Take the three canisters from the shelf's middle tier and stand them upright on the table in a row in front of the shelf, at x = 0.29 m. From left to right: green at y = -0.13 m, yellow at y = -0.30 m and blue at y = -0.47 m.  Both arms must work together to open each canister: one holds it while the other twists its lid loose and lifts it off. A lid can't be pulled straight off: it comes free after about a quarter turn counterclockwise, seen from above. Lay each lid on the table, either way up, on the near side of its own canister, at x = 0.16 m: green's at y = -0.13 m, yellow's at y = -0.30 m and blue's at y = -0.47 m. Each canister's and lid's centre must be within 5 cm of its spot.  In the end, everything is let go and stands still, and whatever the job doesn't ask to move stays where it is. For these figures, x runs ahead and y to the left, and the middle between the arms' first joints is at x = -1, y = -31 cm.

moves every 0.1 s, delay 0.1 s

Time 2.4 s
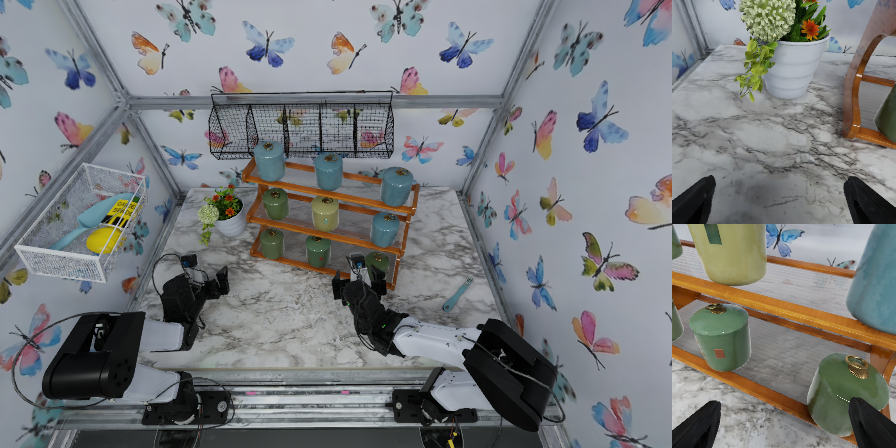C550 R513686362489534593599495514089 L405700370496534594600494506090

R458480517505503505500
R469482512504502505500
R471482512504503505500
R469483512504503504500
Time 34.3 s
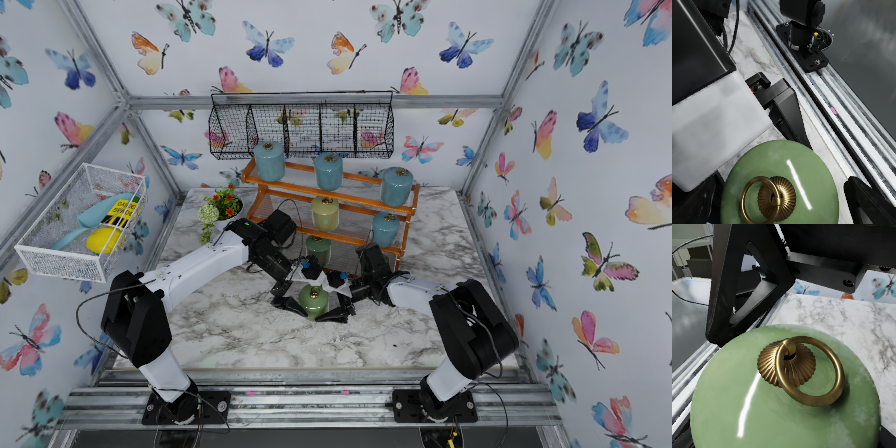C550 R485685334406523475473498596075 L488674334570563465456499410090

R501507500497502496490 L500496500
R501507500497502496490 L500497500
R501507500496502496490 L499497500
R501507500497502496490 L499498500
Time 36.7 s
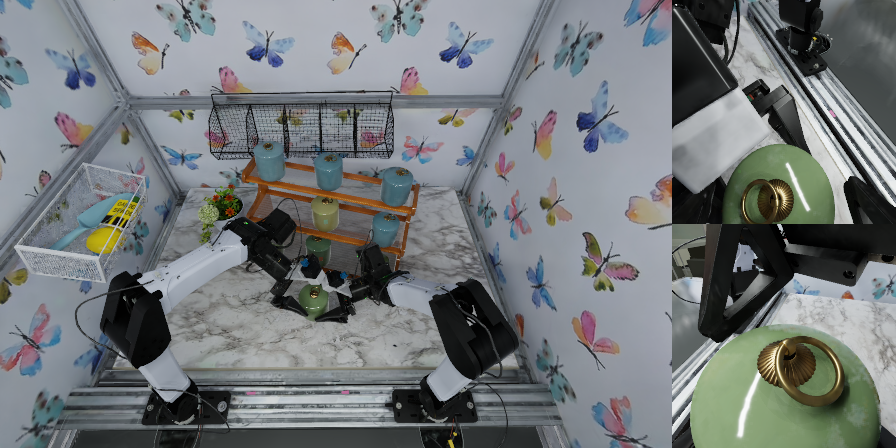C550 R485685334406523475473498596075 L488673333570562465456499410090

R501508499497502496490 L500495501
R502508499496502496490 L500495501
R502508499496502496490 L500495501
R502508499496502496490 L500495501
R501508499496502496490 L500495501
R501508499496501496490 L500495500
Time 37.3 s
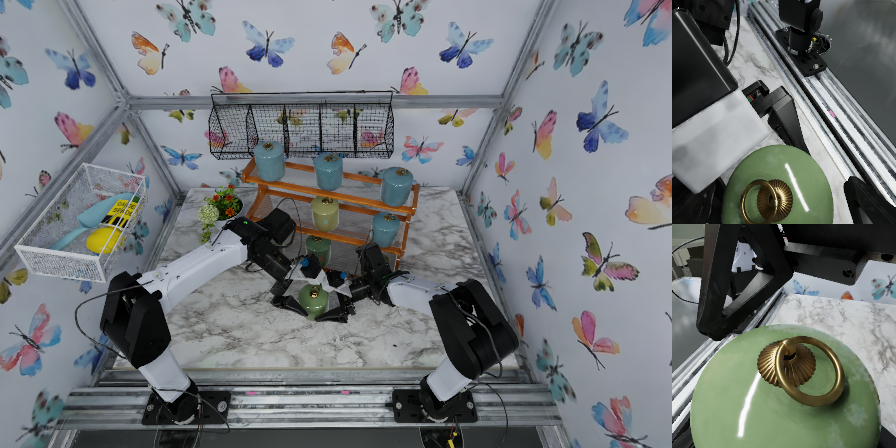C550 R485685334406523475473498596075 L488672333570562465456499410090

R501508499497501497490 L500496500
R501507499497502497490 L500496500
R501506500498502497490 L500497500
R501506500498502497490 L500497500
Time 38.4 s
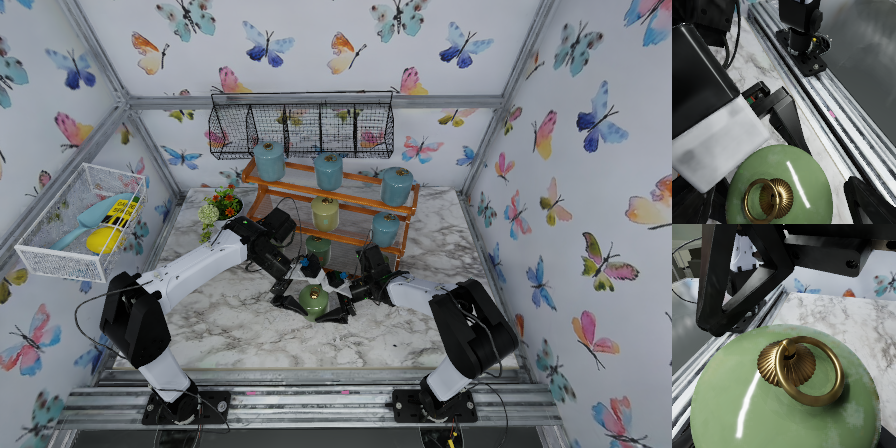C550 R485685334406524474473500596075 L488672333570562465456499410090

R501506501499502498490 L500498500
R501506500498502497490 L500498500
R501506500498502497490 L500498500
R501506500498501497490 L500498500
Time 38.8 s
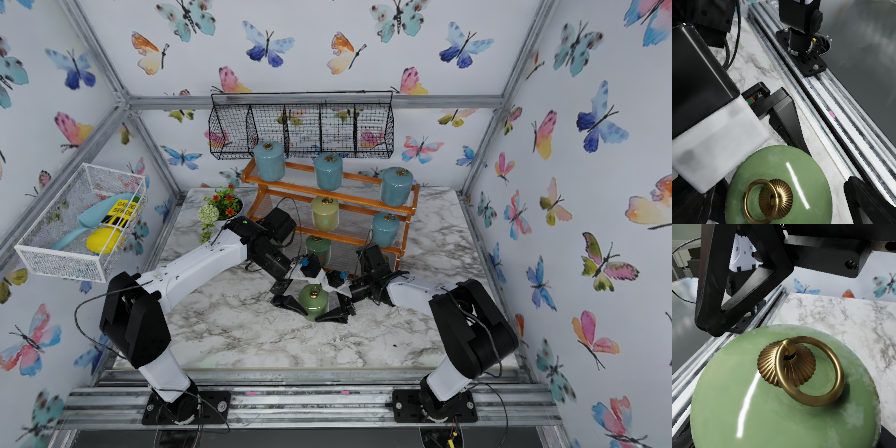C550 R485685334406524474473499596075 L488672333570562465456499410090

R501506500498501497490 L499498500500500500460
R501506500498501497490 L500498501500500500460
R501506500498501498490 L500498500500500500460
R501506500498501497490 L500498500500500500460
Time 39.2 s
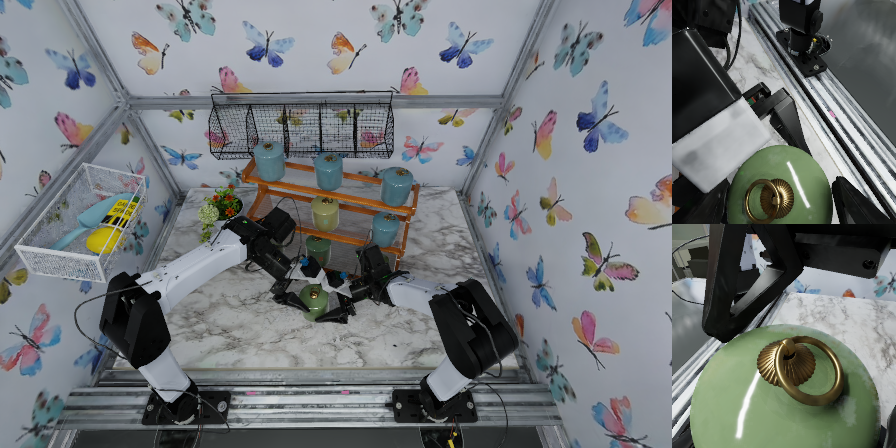C550 R485685334406524474473500596075 L488672333570562465456499410073

R501506500498501497490 L500498500500500500460
R501506500498501497490
R501506500498501497490 L500498501500492500490
R501506500498502497490 L500498501500484500490
R501506501498502497490 L500499501500477500490
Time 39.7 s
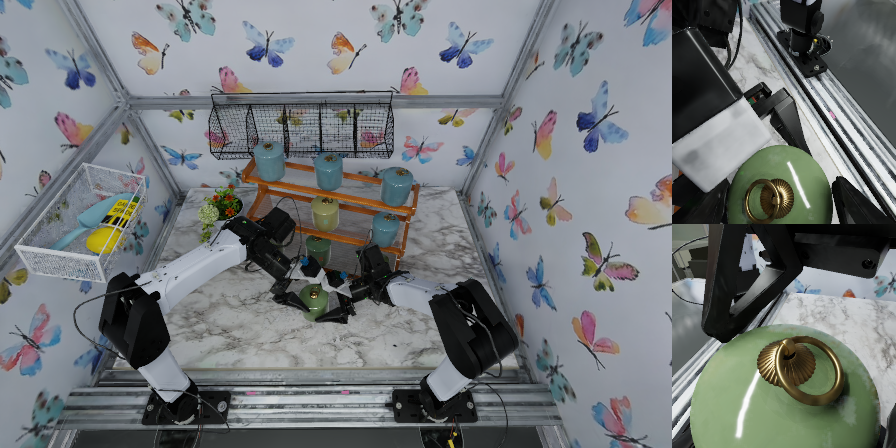C550 R485685334406524474473500596075 L488672333572562469461499408073

R501506501499502498490 L501499504500473500490
R503507504499503497490 L503499508500471500490
R504507505498504497490 L503500509500470500490
R504507505498504497490 L503500509499470500490
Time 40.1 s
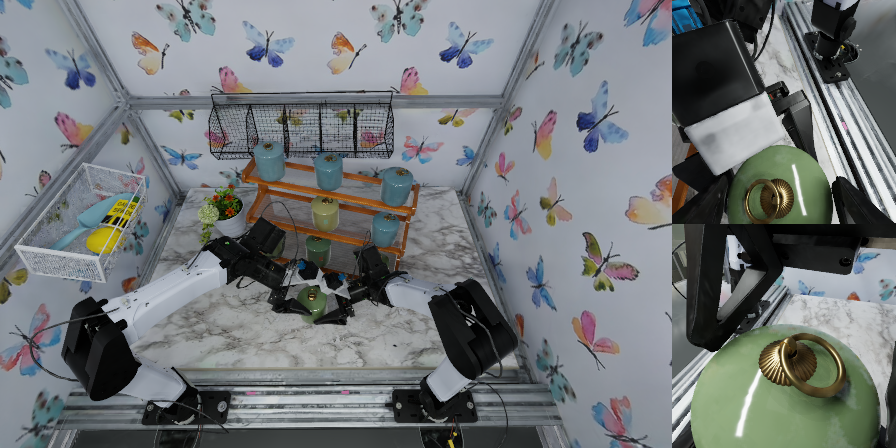C550 R484685332407523472471499596075 L487671332577562485481500402073

R504508505498504497490 L502500509499469500490
R504508506498504496490 L502501509499469500490
R504508506498504496490 L502501509500469500490
R504509506498505496490 L501501510500469499490
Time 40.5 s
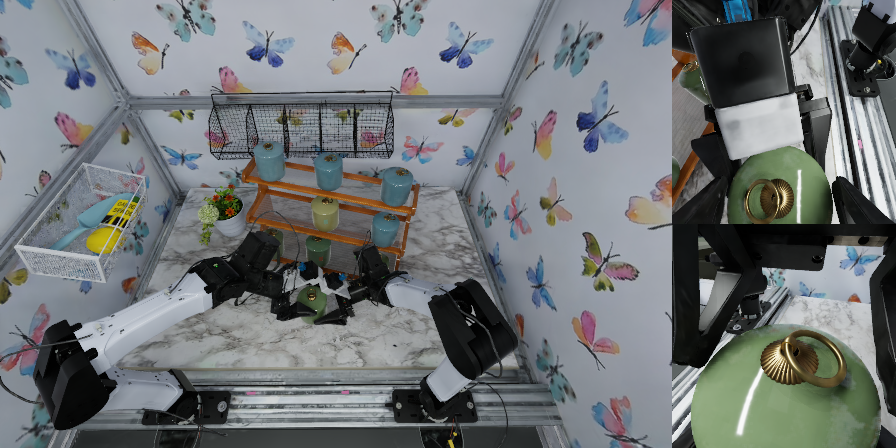C550 R484684332407522471470498595075 L487671333577563509512500401073

R504509507498505496490 L501501510500468499490
R504509508498505495490 L500502511500468499490
R504509508498506495490 L500502511500468499490
R503510508498506495490 L500501511501468498490
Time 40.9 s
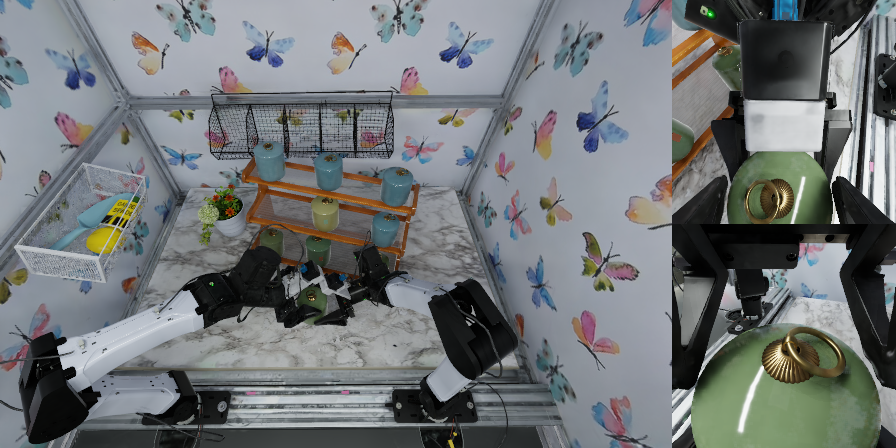C550 R484684331407521470469499595075 L487671333571564529538500407073

R503509509498506495490 L499499511501467498490
R503510509498506495490 L499499511502467498490
R503510510498506495490 L499498511502467498490
R503510510498506495490 L498496511502467498490
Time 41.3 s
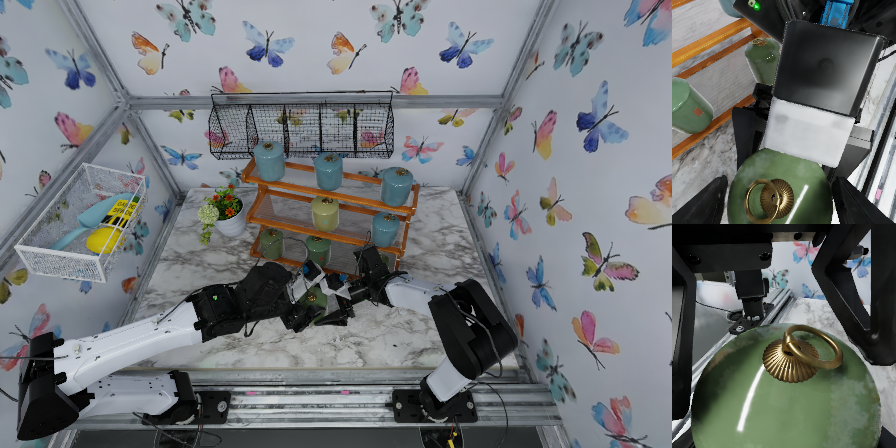C550 R484684331407521470469499595075 L487671333560564548562501421073

R503510510498506495490 L499494511502467498490
R503510510498506495490 L498493511502467499490
R503510509498506495490 L498491510503468498490
R503509509499506495490 L495488507503479498490
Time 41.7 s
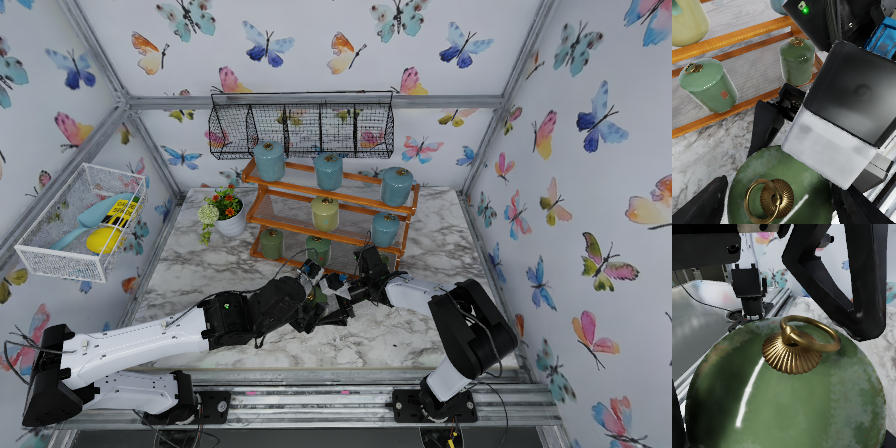C550 R484685332407523471470499595075 L488669333545565561580500440073

R503507507499505496490 L489486507504488499490
R502506505499503497490 L479483509505495500490
R502505504498503498490 L474477509506500499490
R502504503498503498490 L479479510506500498490
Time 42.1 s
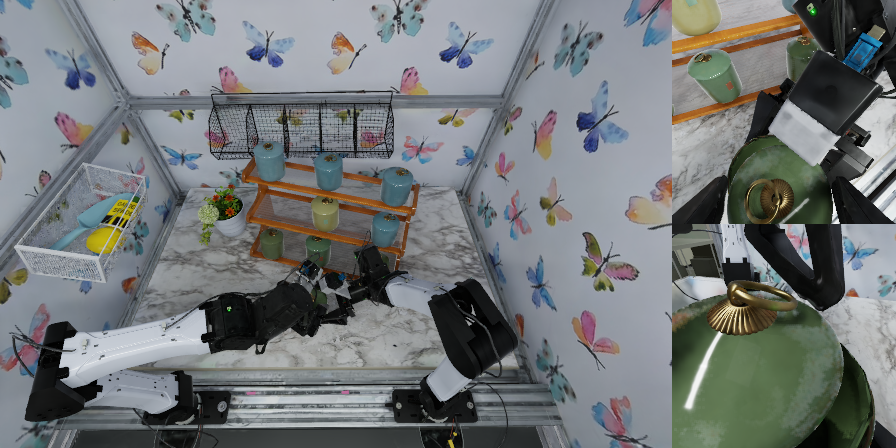C550 R484685333407524473472500596075 L485665331543566562583498444073

R502504503498502498490 L488489508505500500490
R502504503 L497502507504499503490
R502504503 L500507507503499504490
R502503503 L500506509504498503490
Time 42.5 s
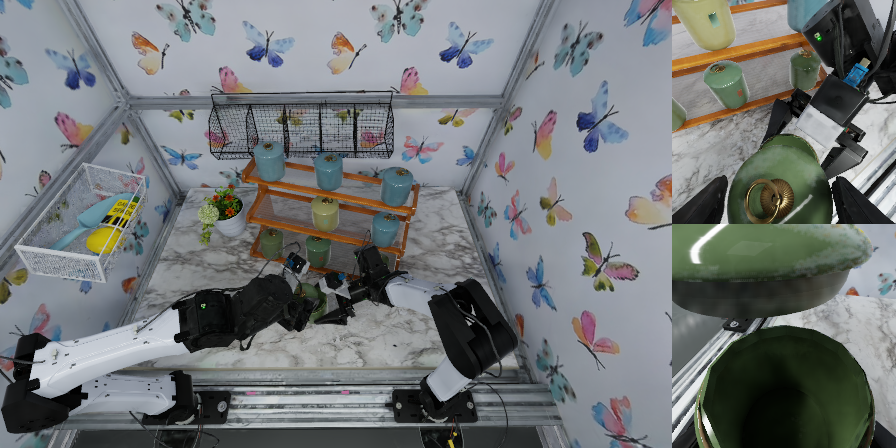C550 R484686333407525473472501596075 L482661331546564562582497442073

R502503503 L500505509504498503490
R502502503 L500505510504497503490
R501502503 L500505510504497502490
R501502503 L500505510504497502490
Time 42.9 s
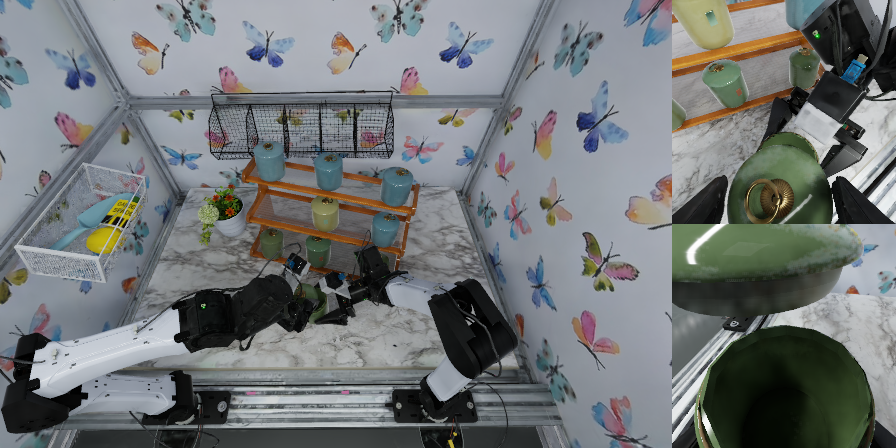C550 R485686333407525473473502596075 L482661331546564561581497442073

R501502503 L500504510504497502490
R501502503 L500504510504497502490
R501502503 L500504510504497502490
R501501503 L500504510504496502490
R501501503 L500504510504496502490
R501501502 L500504510504496502490
R501501502 L499502510504496501490
L499501510505496501490
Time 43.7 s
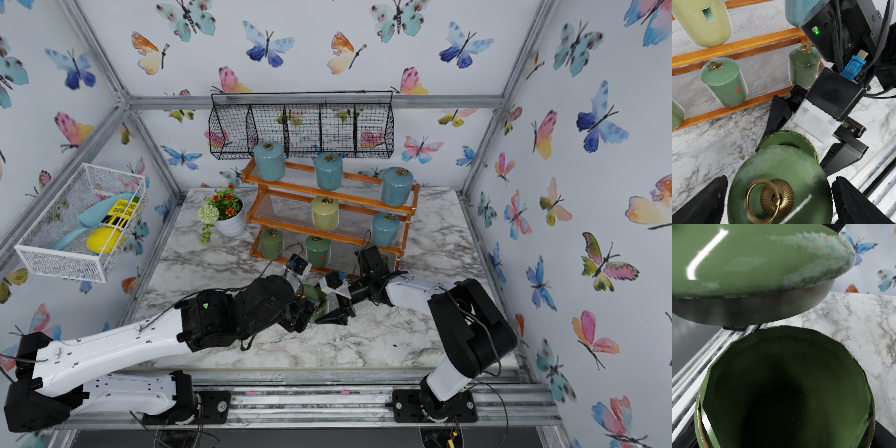C550 R485686333407525474473502596075 L482662331546565561581498441073

L499501510505496501490
L499501510504496501490
L499501509504497501490
L499501509504497501490
L499501509504497501490
L499501509504496501490
L499501509504496501490
L500501508504497501490
L500501508504497500490
L500501507504497500490
L500500507503497500490
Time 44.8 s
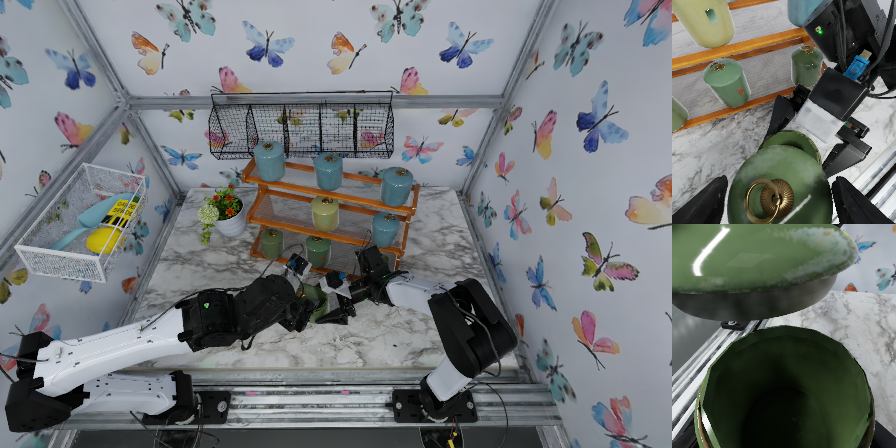C550 R485687334407526474474502596075 L482663332545565562581499442073

L500500507503497500490
L500499507503497500490
L500499507503497500490
L500499507503497500490
L500499507503497500490
L500499507503497500490
L501499506503498500490
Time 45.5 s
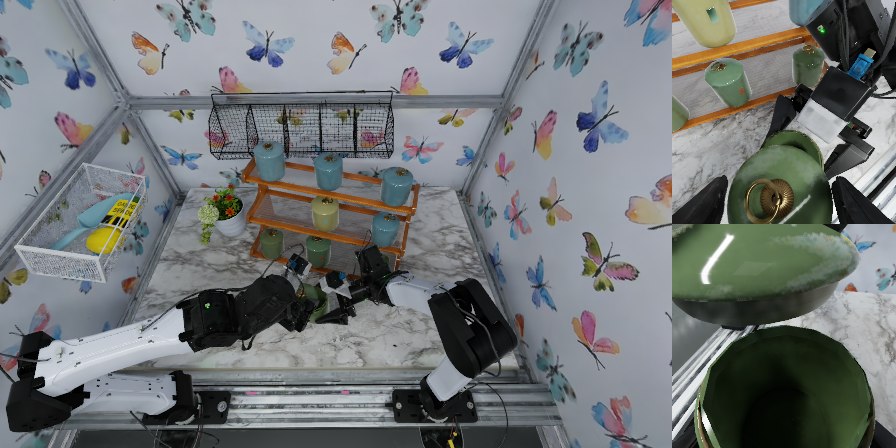C550 R485687334407526474474502596075 L481663332544564562582500442073

L501499504
L500499502
hold
hold
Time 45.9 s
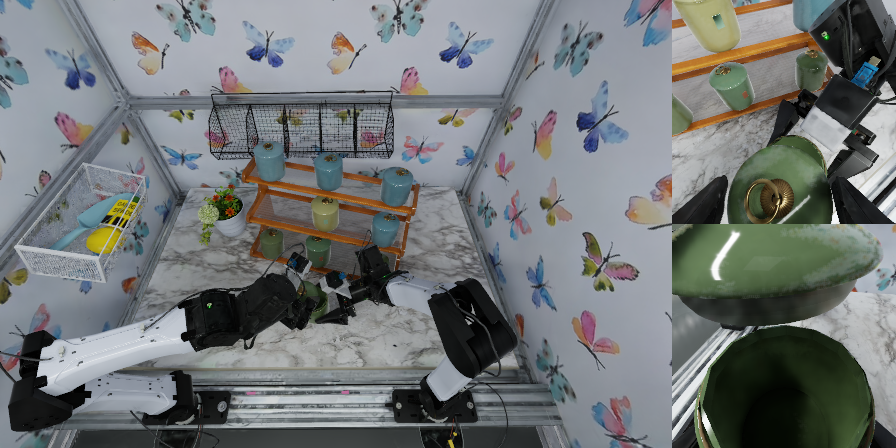C550 R485687334407526474474502596075 L482662333543563564583501444073

hold
R492503510500504500490 L490501499501504500490
R484507519499507499490 L481501497500509500490
R474510528499510498490 L471502493500514499490
R467511531499511498490 L471500488500518497490
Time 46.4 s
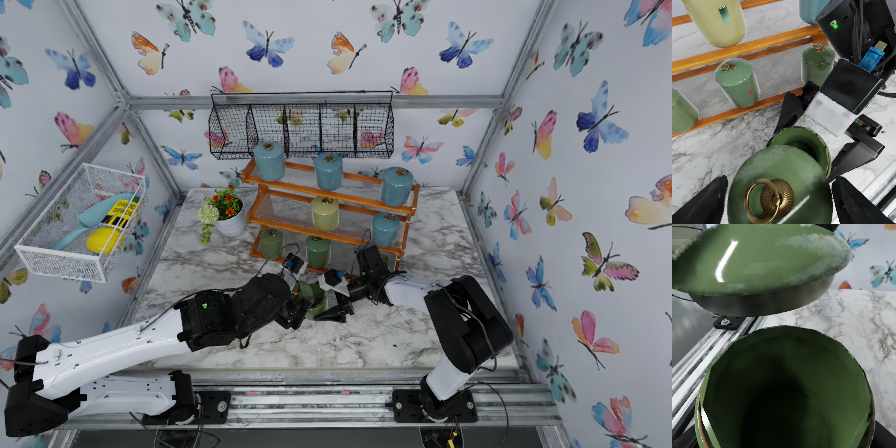C550 R483689337406526477478504597075 L477664334543564564582502442073

R468505528500510500490 L479502485500519498490
R465502526501510501490 L484512483499521498490
R462501524502510501490 L485521482499522499490
R456502523502510501490 L481528481499523499490
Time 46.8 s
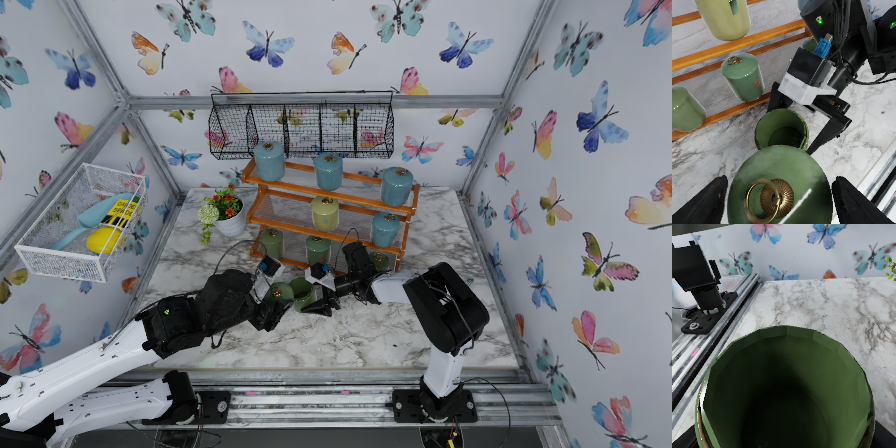C550 R475694344406529485486507599075 L466667333551563559575502433073

R454503521503510501490 L484527480500524497490
R454503521503511502490 L488525480501524495490
R454503520503511502490 L490526479501525495490
R455502520503511503490 L491526478501526495490
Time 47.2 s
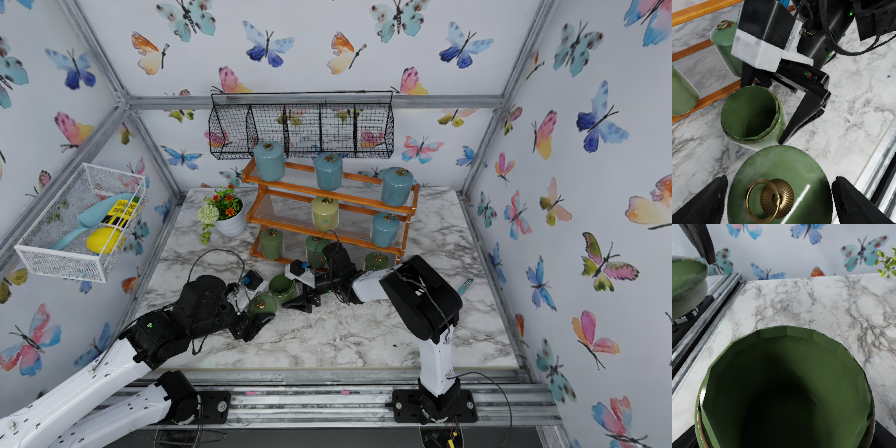C550 R461698349405531491493507599075 L455679331557564551566501425073

R457500519503510503490 L491526478502526494490
R460499518503510503490 L492525477502527494490
R464502516504509503490 L493526476502527494490
R467506514504508503490 L495526476502527493490
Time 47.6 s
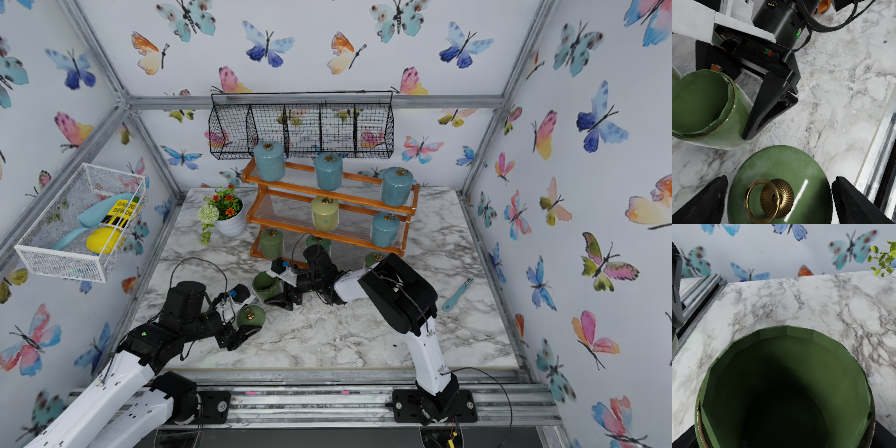C550 R448702354405533498500507600075 L445691328564564543554502416073

R475505511503507503490 L501520476501524493490
R481509509503506503490 L504522477501521493490
R484510507503505504490 L506521479502518493490
R486512506504504505490 L507525483502514493490
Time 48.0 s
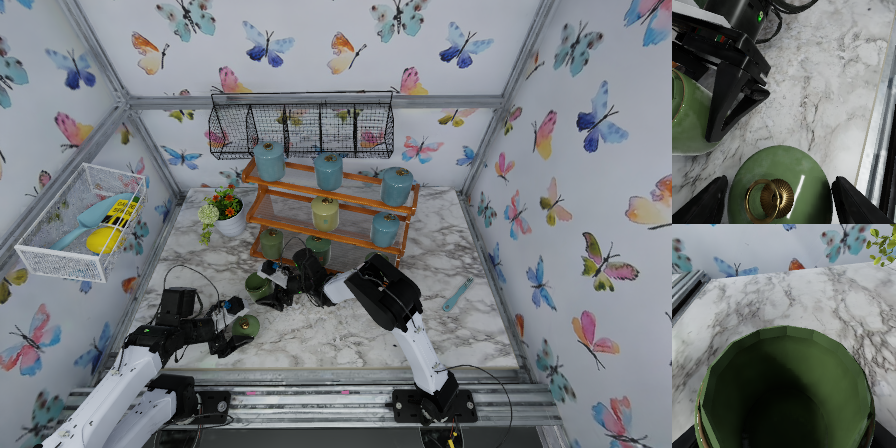C550 R442709357406534502504507600075 L442701325569564533542501409073

R489512504504503505490 L507522488502511493490
R491507502504503505490 L509514493503509492490
R493507500503503503490 L509507497504507492490
R495509499501503502490 L510504498503506492490
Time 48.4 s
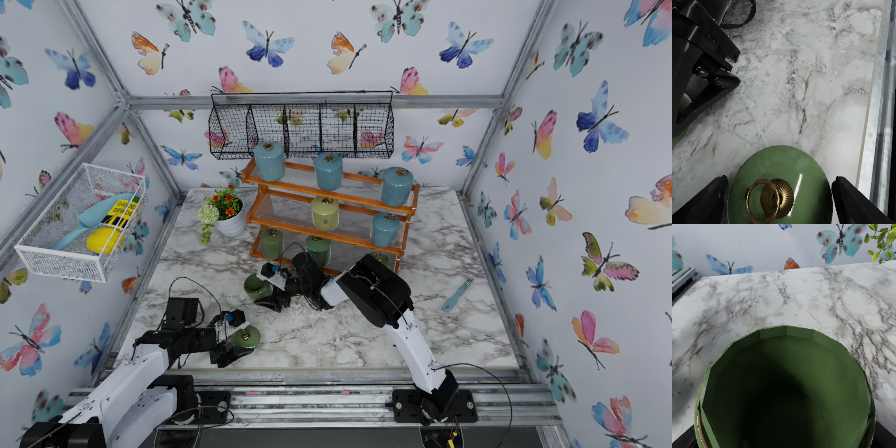C550 R441712358405531503505504600075 L441710322571565528537500407073

R496511498 L510503497502505492490
R497512498 L509502496501504493490
R498513497 L509501496501504493490
R498513497498502499490 L509500495501504493490
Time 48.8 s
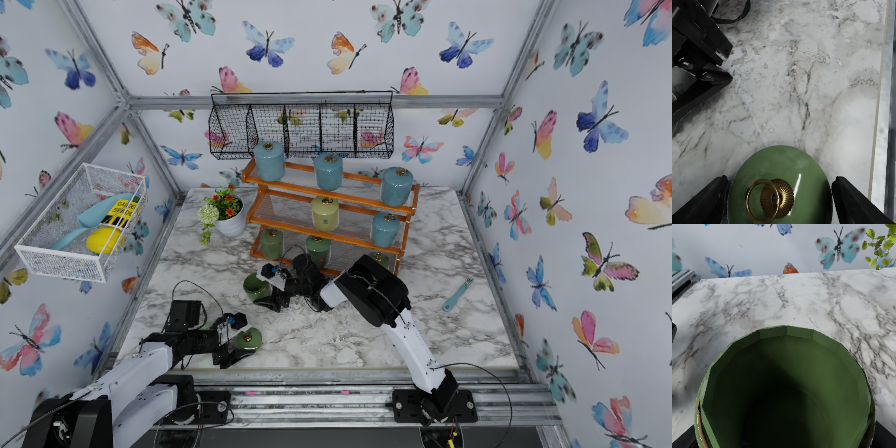C550 R440712358404529504505502600075 L441714323571564529536501407073

R499512496498502498490 L509502494500504493490
R499513496498502498490 L509502494499504493490
R499513496498502498490 L509499494499504493490
R499513496498502498490 L509496495499504493490
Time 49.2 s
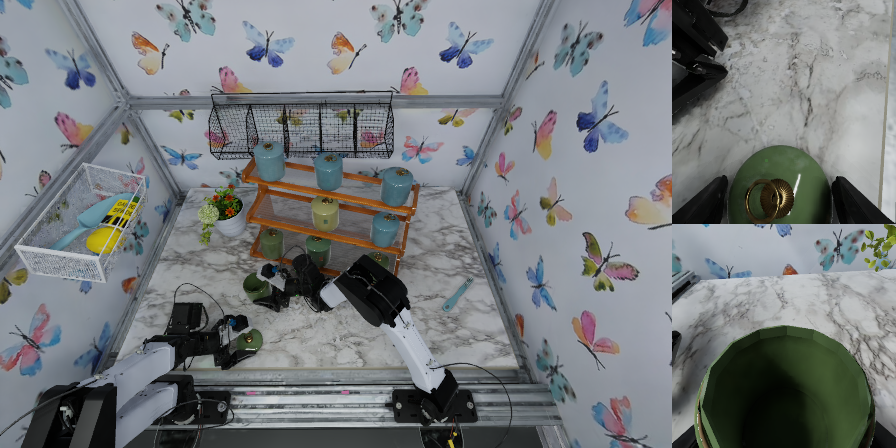C550 R440712358404528504505502600075 L441717323571564529536502407073

R499513496498502498490 L508496493499504493490
R499513496498502498490 L508496492498504494490
R499513496498502498490 L508496492498504494490
R500512496497502497490 L508496492498503494490
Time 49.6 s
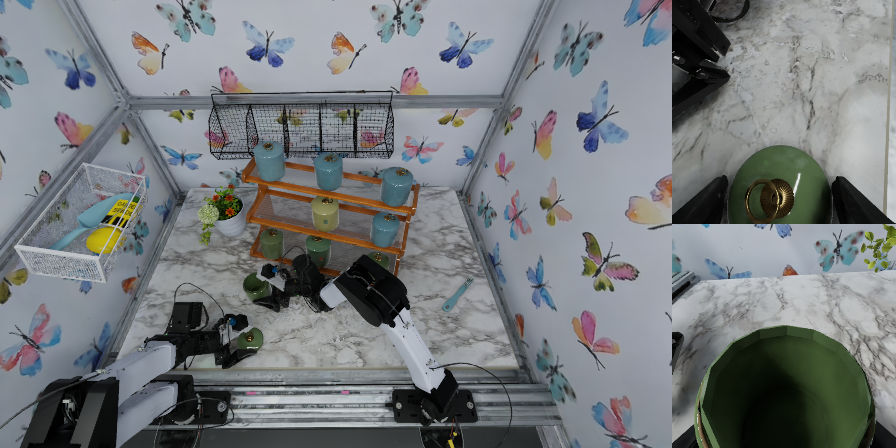C550 R439712358404527505505502600075 L442717324572563529535503407073

R501512496497502497490 L508496491498503494490
R502512496497501497490 L508496491498503494490
R503512496497501497490 L507496491498503494490
R503512496497501496490 L507496492497503494490
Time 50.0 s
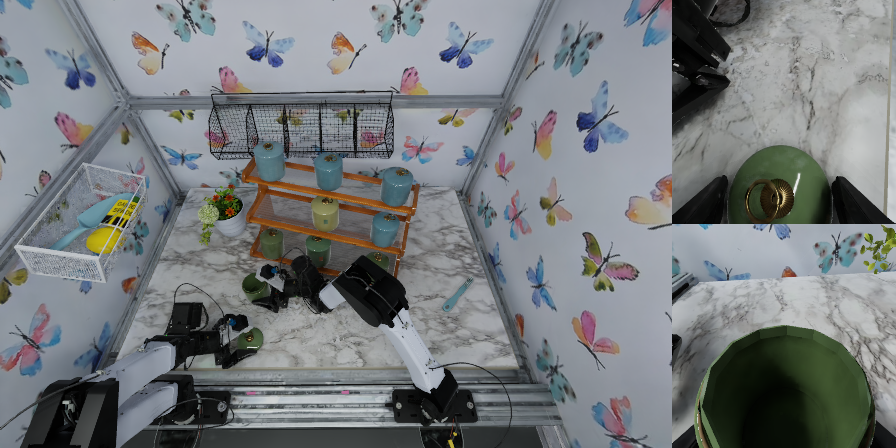C550 R439712358404527506506502600075 L442717324572562530535503407073

R503512496497500496490 L508496491497503494490
R503512496497500496490 L508496491497503494490
R503512496497500496490 L507496491497503494490
R503512496497500496490 L507496491497503494490
R503512496497500496490 L508497491497503494490
R503512496497500496490 L508497491497503494490
R503512496497500496516 L507497492497503494518
R503512496497500497516 L507497491497503495518
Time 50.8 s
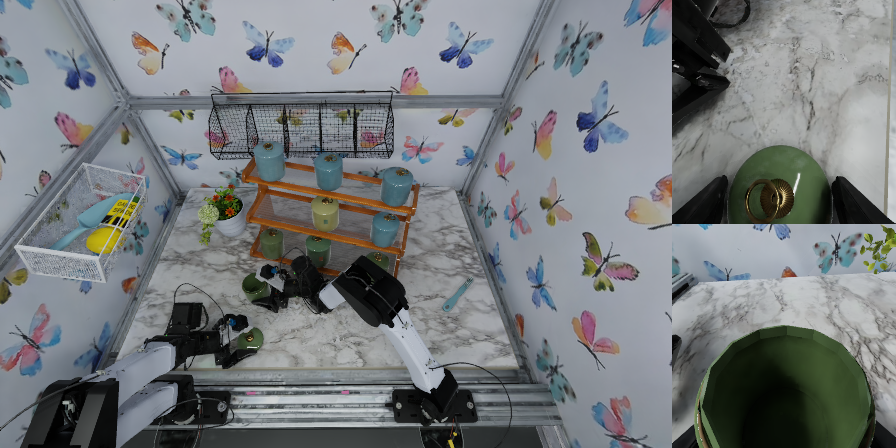C550 R439712358404527506506502600075 L442717324572562530535503407073

R503512496497500497514 L507497491497503495516
L507497491497503495500
R508490500 L506487490496503495500
R514485500 L505477489496503495500
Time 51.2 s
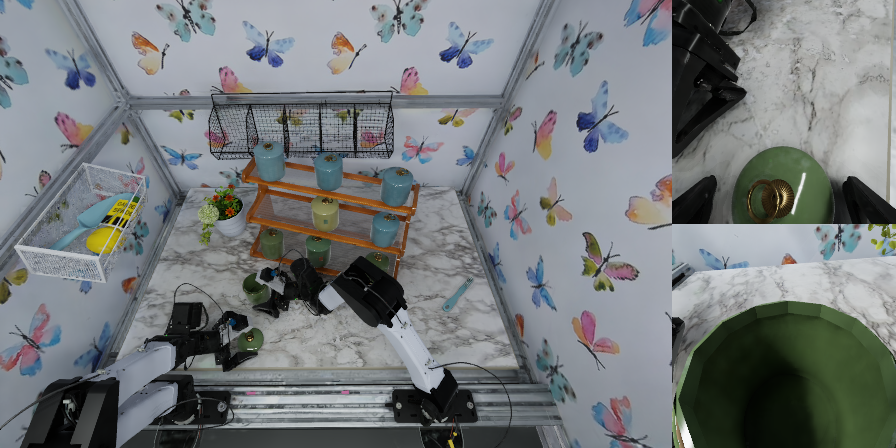C550 R439716357405531505507504600089 L442717324572562530535504407089

R524476499 L503463489496503495500
R532466499 L501453490495503494500
R534454503500502503500 L499448486492504494500
R531441506502504505500 L500445481490504494500
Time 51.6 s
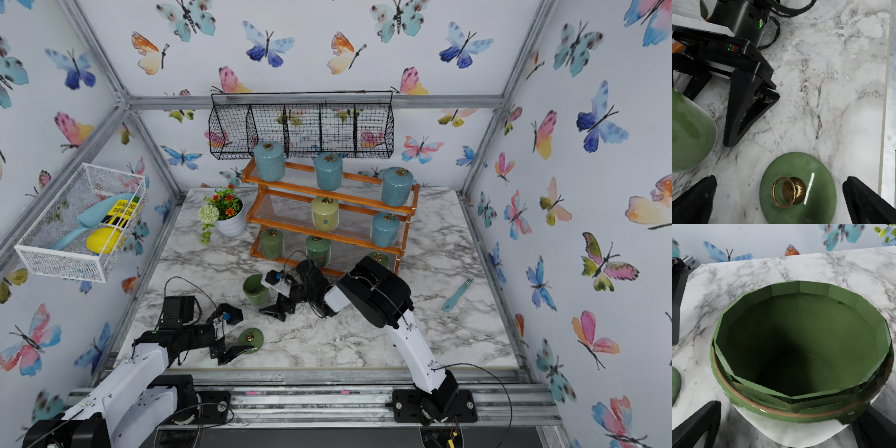C550 R446717355407535505507506600089 L440705327571561535536510407089

R522423508505509507500 L501448478489505493500
R511428509507508509500 L505465476489505492500
R509422512509512509500 L506468476490505492500
R512427514508517508500 L508473478490505492500
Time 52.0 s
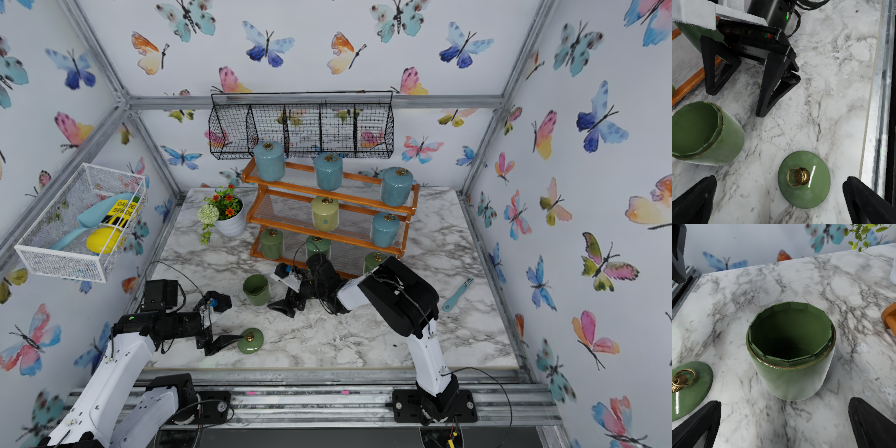C550 R454703355408537512515507599089 L437691326571563532536508407089

R516428513507521506500 L507470483493504492500
R512432512508518507500 L508475486494504492500
R513441515508520508500 L508484486494503492500
R518453517508523507500 L509488487494503492500
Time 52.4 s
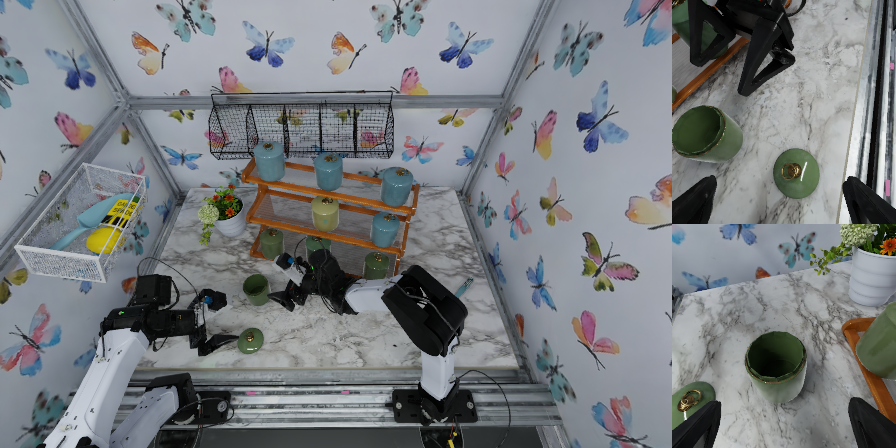C550 R458692356411538526530505595089 L436686325571563531535507406089

R522461518507527507500 L509489489495502492500
R522457519509528508500 L509488490496502492500
R522451522511529510500 L509488491497502492500
R523449523511530510500 L509488492497502492500
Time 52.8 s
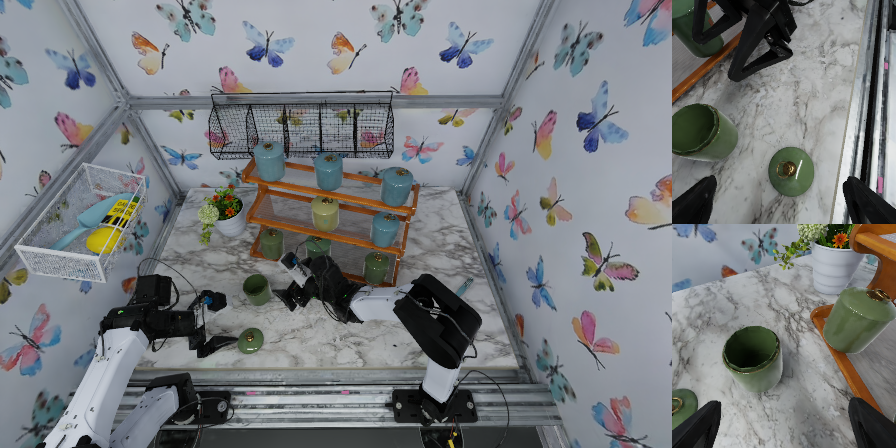C550 R464692358423541548553501585089 L436686324571564529534505406089

R524449523512531511500 L509488492497502492500
R525449522512531511500 L509488492497502492500
R527451522511531511500 L509488492497502492500
R528451522511531511500 L509488492497502492500
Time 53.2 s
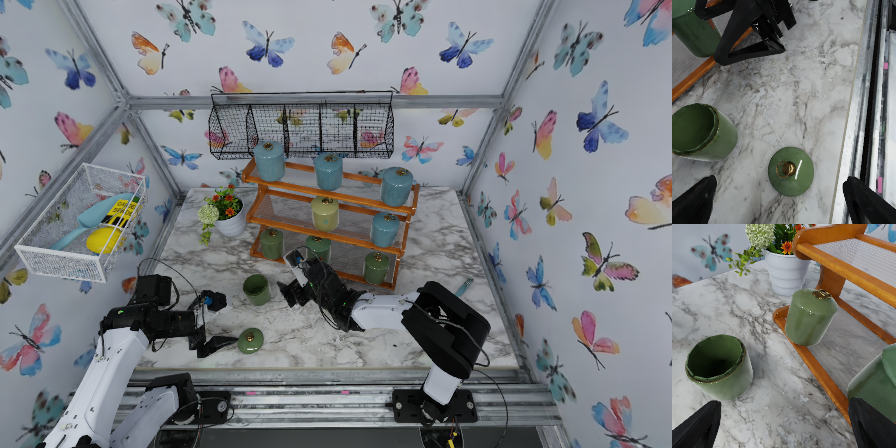C550 R469689361437540566571496570089 L436686324571564529534505406089

R529450521511531511500 L509488492497502492500
R529449520511531512500 L509488492497502492500
R528447520512531512500 L509488492497502492500
R527444521513531513500 L508489493498502493500
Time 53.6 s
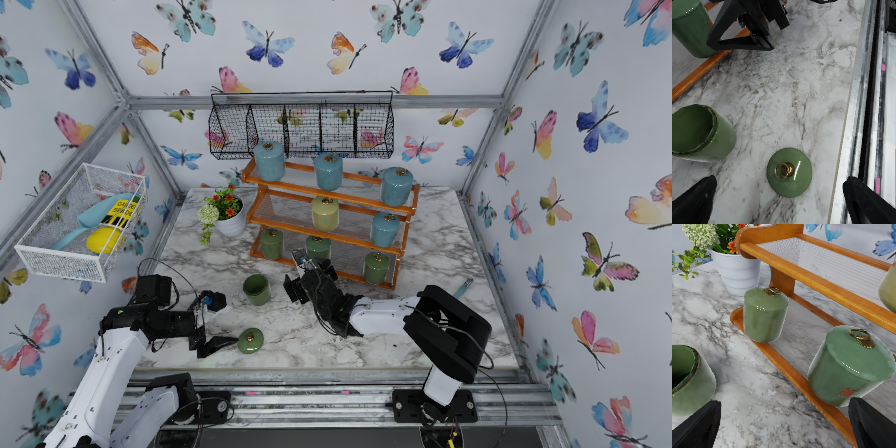C550 R477688365458539582587489549089 L437686323572563529534504406089

R526443521513531514500 L506491495498502494500
R526447520512531513500 L504495497499501496500
R524454523511529512500 L503497498
R522462525510526511500 L502498498
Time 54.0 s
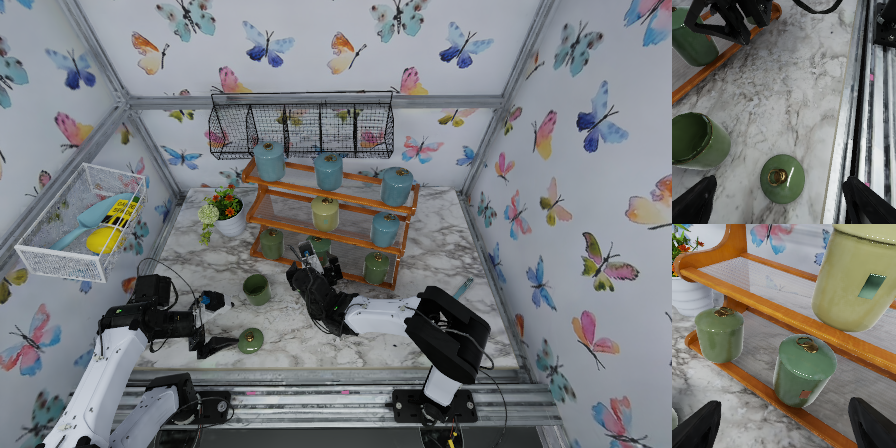C550 R484680370484531594597488520089 L438684322575560527533501406089

R517470520509519510500 L502498498
R515474520508515510500 L502499499
R512473520508512511500 L502499499
R510471523508511511500 L502499499
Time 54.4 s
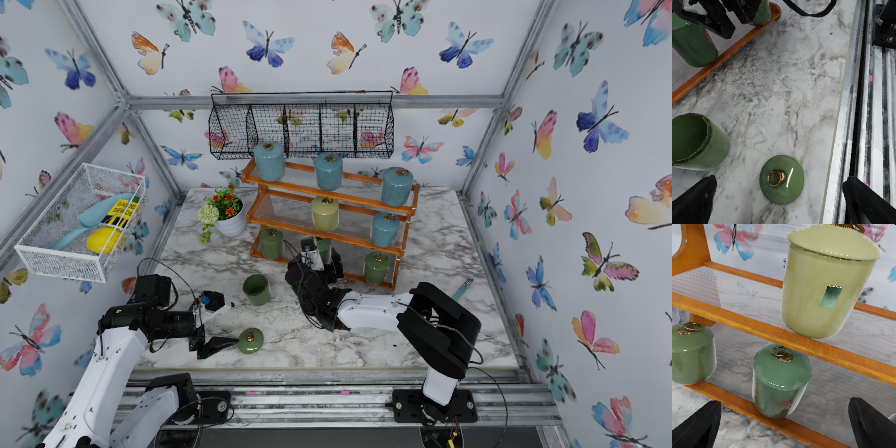C550 R487680373497530595599485507089 L438684322575560527533501406089

R508471522508509511500 L502499499
R507471519508508511500 L502499499
R506472517508507511500 L502499499
R506472518508507511500
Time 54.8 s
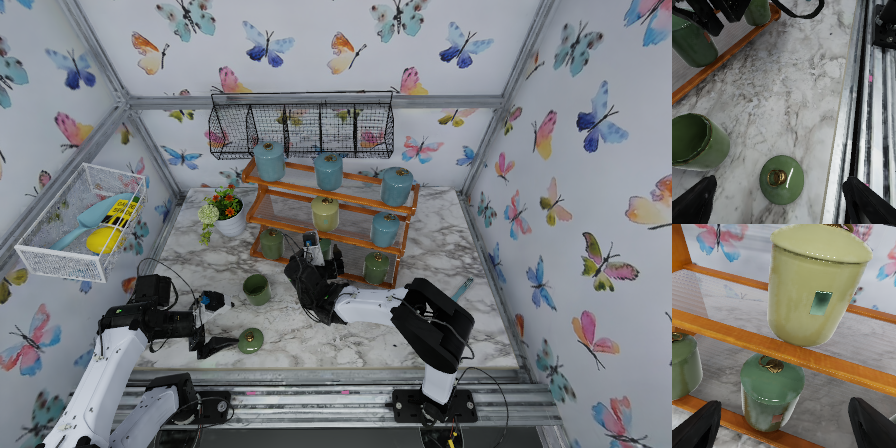C550 R488680376502529596599485502089 L438683322576560527533501406089

R505472519508507511500
R505471517508506511500
R504471514508505511500
R504471511508505511500
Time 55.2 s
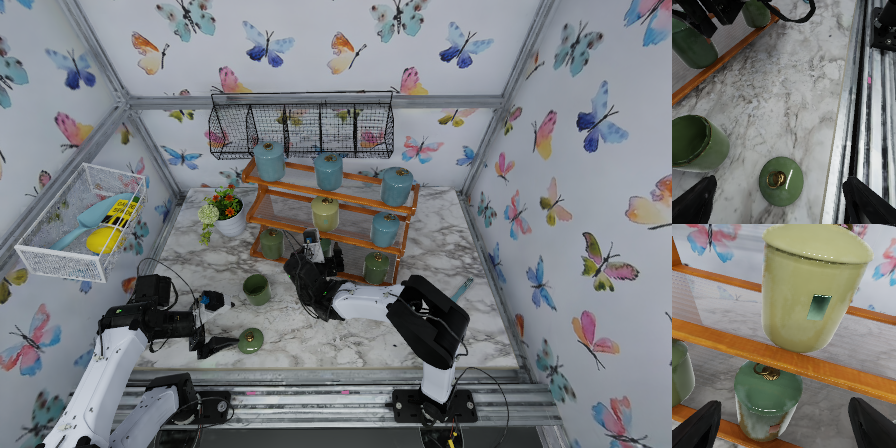C550 R489681379505529596599485500089 L438683322576559527533500406089

R504471511507504511500
R503470510507504511500
R503471510508504511500
R503470510508504511500
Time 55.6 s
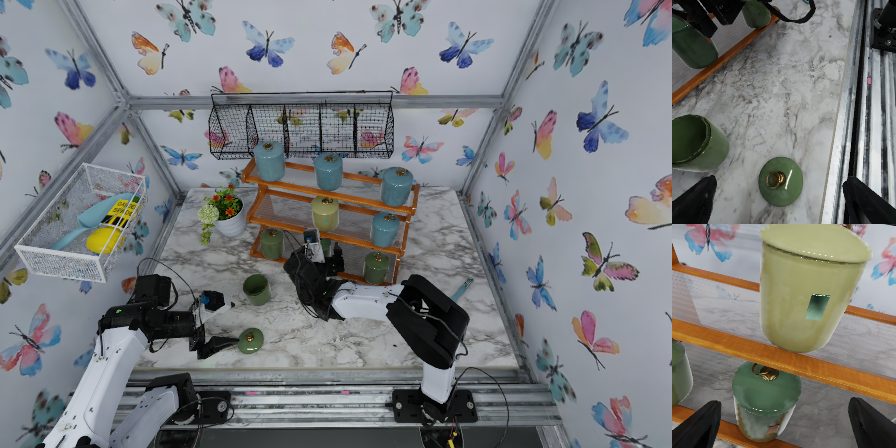C550 R489681379505529596599485499089 L438683322576559527533500406089

R503470510508504512500
R503470510508504512500
R502470510508504512500
R503470510508504511500
